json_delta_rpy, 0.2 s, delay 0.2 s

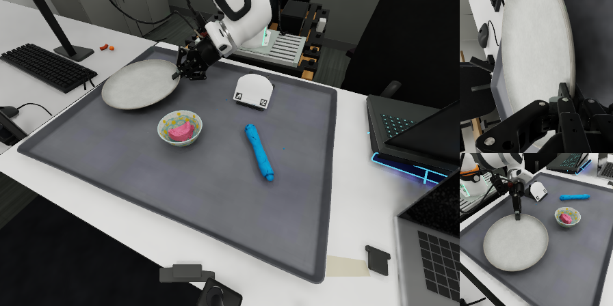R 463 -90 50, 52 -67 -53, -32 41 -85, 8. Camera 900 303 421, -51 -22 -83, -42 91 2

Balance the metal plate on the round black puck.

{"arm": {"position": {"x": -1.0, "y": 0.2, "z": -1.2}, "rotation": {"roll": 0.3, "pitch": 0.1, "yaw": 0.2}, "grip": 0.28}}
